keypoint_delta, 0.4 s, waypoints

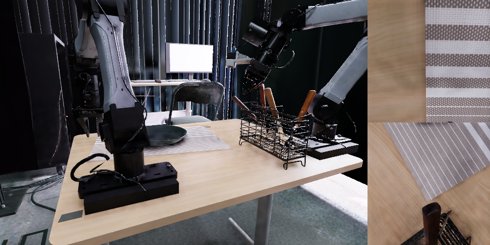R 201 64 687, -50 86 -7, 28 23 93, 36. L -308 206 683, 0 100 -2, 97 0 25, 31. Camera 249, 0 24 97, 100 0 0

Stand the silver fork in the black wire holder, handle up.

R478531499499501505497498496 L500500500504500501496500499
